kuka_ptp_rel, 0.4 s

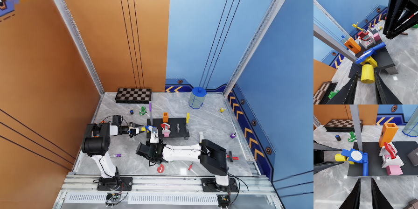R joints 75 114 77 -29 53 61, 245 75 104, 85 2 -53, 3 -100 0, 22. L joints 3 105 43 3 76 96, 324 165 85, 20 -96 -21, -81 -4 -59, 36. Camera -131 52 897, 64 1 -77, 1 -100 -1

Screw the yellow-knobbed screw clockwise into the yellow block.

R: GRIP(20.8)
L: PTP_REL {A1 -0.11, A2 2.63, A3 7.03, A4 -17.08, A5 -0.59, A6 -0.60}
L: GRIP(36.0)
